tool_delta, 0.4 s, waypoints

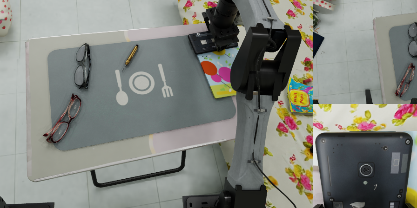R 269 694 527, 10 99 4, 30 1 -95, 78. L -322 409 269, -2 88 48, 100 -3 8, 92. Camera 714, 11 92 39, 99 -12 0

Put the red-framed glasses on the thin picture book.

R489505450504501500508 L500500500
